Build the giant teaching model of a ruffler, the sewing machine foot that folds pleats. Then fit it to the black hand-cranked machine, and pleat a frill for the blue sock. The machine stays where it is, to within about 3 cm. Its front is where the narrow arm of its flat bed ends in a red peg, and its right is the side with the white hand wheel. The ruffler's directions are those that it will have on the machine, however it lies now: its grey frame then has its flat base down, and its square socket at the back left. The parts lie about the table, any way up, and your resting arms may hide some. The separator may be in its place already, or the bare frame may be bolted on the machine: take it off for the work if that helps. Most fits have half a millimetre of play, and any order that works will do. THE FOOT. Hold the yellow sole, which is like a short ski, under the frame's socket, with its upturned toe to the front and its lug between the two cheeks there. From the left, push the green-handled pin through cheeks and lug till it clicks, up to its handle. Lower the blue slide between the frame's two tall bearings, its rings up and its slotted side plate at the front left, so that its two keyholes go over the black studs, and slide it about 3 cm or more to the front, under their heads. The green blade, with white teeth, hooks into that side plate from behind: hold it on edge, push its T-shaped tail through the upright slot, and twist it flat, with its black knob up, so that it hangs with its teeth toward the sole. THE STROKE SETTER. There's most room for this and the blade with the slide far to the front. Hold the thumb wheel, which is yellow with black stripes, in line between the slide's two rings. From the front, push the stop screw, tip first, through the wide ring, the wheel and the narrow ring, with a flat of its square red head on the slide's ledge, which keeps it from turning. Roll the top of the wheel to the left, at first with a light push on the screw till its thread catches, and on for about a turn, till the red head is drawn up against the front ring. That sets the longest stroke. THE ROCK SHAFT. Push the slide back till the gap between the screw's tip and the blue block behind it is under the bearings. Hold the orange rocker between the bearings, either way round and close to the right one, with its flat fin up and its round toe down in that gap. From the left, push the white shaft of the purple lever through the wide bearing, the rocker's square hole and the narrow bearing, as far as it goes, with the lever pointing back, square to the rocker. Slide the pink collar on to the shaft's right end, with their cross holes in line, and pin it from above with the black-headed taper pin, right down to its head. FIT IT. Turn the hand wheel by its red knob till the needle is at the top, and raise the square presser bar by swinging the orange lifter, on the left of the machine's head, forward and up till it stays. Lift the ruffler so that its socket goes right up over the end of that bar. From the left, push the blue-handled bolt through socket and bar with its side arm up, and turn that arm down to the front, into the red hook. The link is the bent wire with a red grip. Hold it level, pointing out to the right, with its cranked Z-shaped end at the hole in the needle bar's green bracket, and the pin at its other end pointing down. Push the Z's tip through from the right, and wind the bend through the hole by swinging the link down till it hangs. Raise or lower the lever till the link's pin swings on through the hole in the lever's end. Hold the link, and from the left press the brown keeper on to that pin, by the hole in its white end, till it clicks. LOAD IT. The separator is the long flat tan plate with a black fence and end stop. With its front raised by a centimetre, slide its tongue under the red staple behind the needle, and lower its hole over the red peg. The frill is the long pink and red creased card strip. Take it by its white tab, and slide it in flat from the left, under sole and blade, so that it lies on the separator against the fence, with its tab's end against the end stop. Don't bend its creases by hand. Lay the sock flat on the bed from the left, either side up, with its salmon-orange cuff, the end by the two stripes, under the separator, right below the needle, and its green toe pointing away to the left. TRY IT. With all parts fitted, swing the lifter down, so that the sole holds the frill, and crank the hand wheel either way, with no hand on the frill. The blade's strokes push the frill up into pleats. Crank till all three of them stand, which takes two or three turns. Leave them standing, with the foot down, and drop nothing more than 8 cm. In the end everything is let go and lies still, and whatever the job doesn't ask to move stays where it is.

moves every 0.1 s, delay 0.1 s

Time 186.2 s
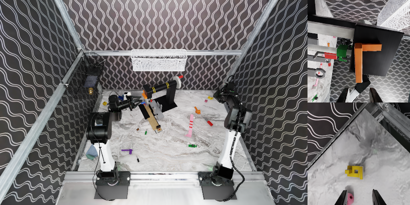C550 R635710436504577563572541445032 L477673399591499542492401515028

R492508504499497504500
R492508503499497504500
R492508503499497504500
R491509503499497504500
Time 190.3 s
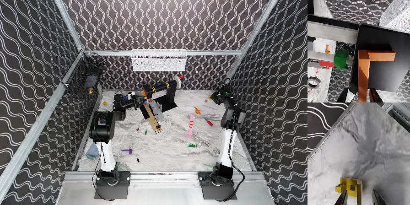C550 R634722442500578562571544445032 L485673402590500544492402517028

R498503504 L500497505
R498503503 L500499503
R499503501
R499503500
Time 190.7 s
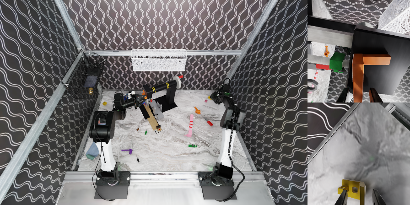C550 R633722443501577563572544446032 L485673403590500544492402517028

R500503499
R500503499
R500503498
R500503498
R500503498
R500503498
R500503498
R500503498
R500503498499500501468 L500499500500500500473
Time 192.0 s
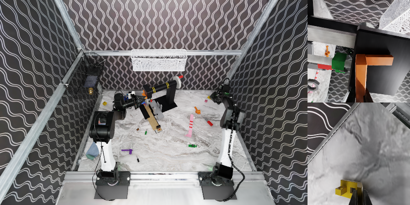C550 R633722443501577564572544446006 L485673403590501544492402517010

R500501499499500500495 L500498500500500500491
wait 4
R497497494496500501495 L500499500508499503491
R495493489493501502495 L500500500515499506491
R488480492496502502495 L500502500520499509491
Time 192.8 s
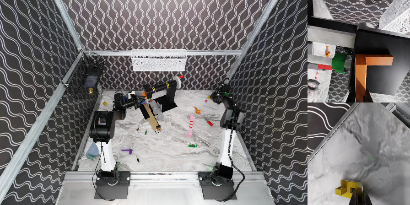C550 R633722443500578562572543445006 L485673403590501544493402516010

R482468498500503501495 L500504500525499511491
R481463502502504501495 L500504500524499510491
R468460499502503501495 L499504500524499510491
R460456497503502501495 L499504500524499509491
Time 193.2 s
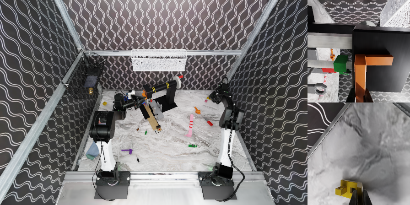C550 R630722442501581559570541442006 L485675403590502543500400503010

R455452495504502501495 L499504501525499510491
R469452499506502501495 L499502500521499507491
R471451499507503501495 L498502501521499507491
R473449497508504500495 L498502501521500507491
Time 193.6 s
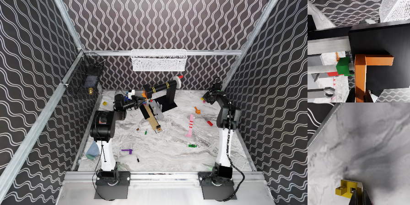C550 R615721439499584554571539441006 L485677403590502543507401489010

R469448493507504500495 L498503501523500508491
R476446499510504500495 L498501501520500507491
R471445500511503500495 L499501501520500507491
R469447496511503501495 L499501501520500507491
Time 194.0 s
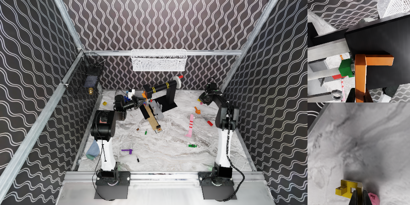C550 R606719434499586551571536439006 L485678403590502543513404476010

R467449492510504501495 L499502502522500507491
R475449498511504501495 L499501501518500506491
R475448498512504500495 L499501502519501506491
R474450494512504501495 L499501502519501507491
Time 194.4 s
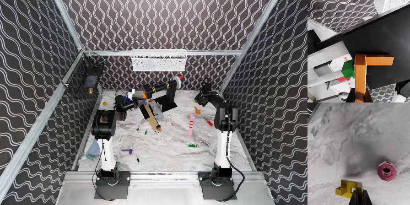C550 R595717428499587549571535439006 L485680404590501543518408464010

R471453487511504501495 L498502503521500508491
R476453493511503501495 L499501502518500506491
R476453493512503501495 L499501502518500506491
R477455490512504501495 L499501502518501507491
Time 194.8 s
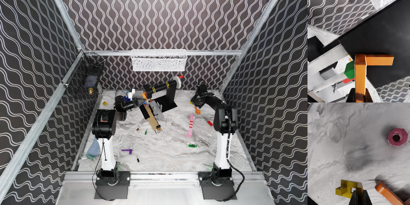C550 R586715422499588547571534438006 L484681404590501543523414454010

R474458481511505501495 L498502503520500508491
R479458489511504501495 L498501502517500506491
R478458489512504502495 L499501503517500506491
R479459486512504502495 L498501503518501507491
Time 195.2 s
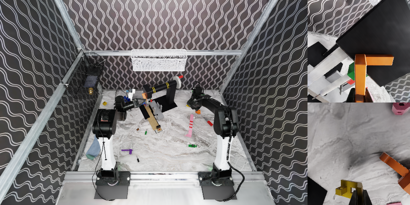C550 R577713414500588547572533439006 L484682405590501543528423443010

R478463477511505502495 L498501503520501508491
R482463486511504502495 L498500503517501506491
R481463486512504502495 L499501503517500506491
R483466483512505502495 L499501503518500507491
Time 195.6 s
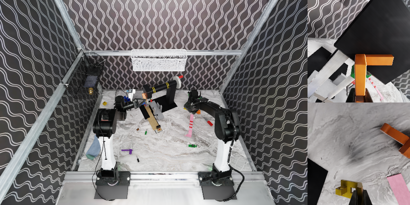C550 R570711405500588547572532439006 L483683406590501543532433434010

R483469473510505502495 L498501504519500507491
R485468482511504503495 L498500503516500506491
R486469483512504503495 L498500503517500506491
R487472480512505503495 L498500503518501507491
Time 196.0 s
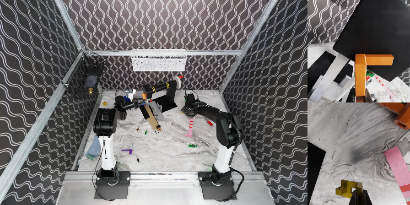C550 R564710395501588547572532439006 L483684407590501543536443426010

R487475471511505503495 L498501504519501508491
R488474481511505503495 L498500503516501506491
R488475483512505504495 L498500503516500506491
R488478482513507503495 L498500503516500506491
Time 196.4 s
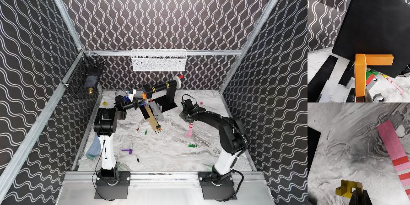C550 R559710385501588547573532439006 L482685408590501543539456419010

R486484472512507503495 L498501504518500507491
R488481482511506503495 L498500503515500506491
R485482487512506504495 L498500503516500506491
R481483488513507504495 L498500503517500507491
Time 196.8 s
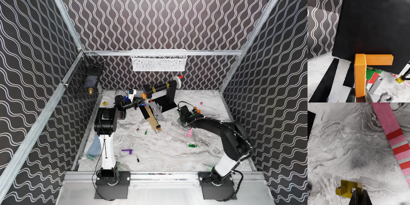C550 R554712374503587549573532439006 L482686410590501543541468415010

R478488480512507503495 L498500504519501508491
R482486486511505504495 L498500502515501506491
R481485490512506505495 L498500503515501506491
R479485492514506506495 L498500503515500506491
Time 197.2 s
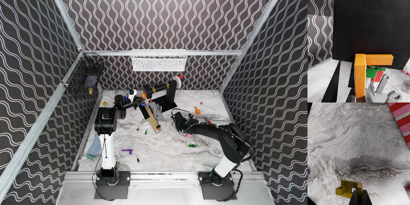C550 R546715366504586551574532441006 L481686411590501543543482411010

R472488487514506505495 L498500504517500507491
R476488490512504505495 L498500503514500506491
R478490490512505506495 L498499502511500504491
R481494489512506505495 L498499502507500502491
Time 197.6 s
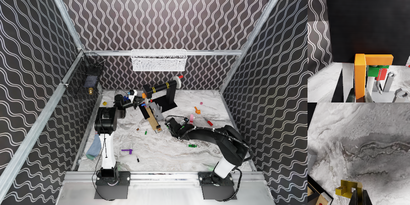C550 R537715361501583556574537444006 L480686412590501543543494410010

R481498487511506504495 L499499501505500501491
R480499486510504504495 L499499501504500501491
R490496495509505504495 L499499501504501501491
R495494497507505504495 L499499501503501500491
